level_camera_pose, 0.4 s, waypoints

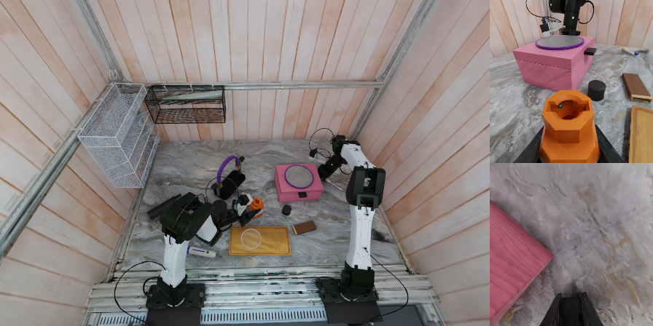R 377 877 631, -26 96 10, 71 12 70, 20. L 40 822 427, 87 16 46, 47 1 -89, 42. Camera 895, -1 78 63, 100 1 0
R594719408474596510571512570020 L510705357587516546547501411042

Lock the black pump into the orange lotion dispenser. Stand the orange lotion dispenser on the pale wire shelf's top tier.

R594708406473596512571511570000 L510702356587518545546500411000
